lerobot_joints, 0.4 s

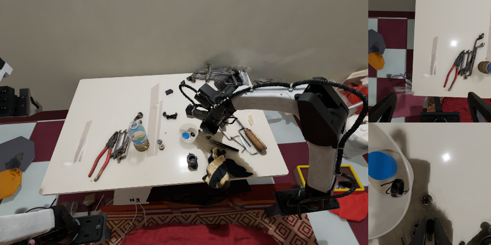R joints 42 119 85 -43 -3 -14, 315 -99 25, 12 19 -98, 83 -55 -1, 11. L joints 13 77 98 -85 6 12, 273 445 307, 45 -1 -89, 0 -100 0, 94. Camera -77 43 691, 55 -7 -83, -12 -99 0
{"right_j1.pos": 42.5, "right_j2.pos": 119.5, "right_j3.pos": 84.5, "right_j4.pos": -43.0, "right_j5.pos": -3.3, "right_j6.pos": -13.7, "right_grip.pos": 11, "left_j1.pos": 12.9, "left_j2.pos": 77.2, "left_j3.pos": 98.2, "left_j4.pos": -84.8, "left_j5.pos": 6.1, "left_j6.pos": 11.8, "left_grip.pos": 100}

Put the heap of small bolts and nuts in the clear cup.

{"right_j1.pos": 45.2, "right_j2.pos": 118.0, "right_j3.pos": 102.5, "right_j4.pos": -61.0, "right_j5.pos": -5.5, "right_j6.pos": -22.6, "right_grip.pos": 5, "left_j1.pos": 12.9, "left_j2.pos": 77.2, "left_j3.pos": 98.2, "left_j4.pos": -84.8, "left_j5.pos": 6.1, "left_j6.pos": 11.8, "left_grip.pos": 100}
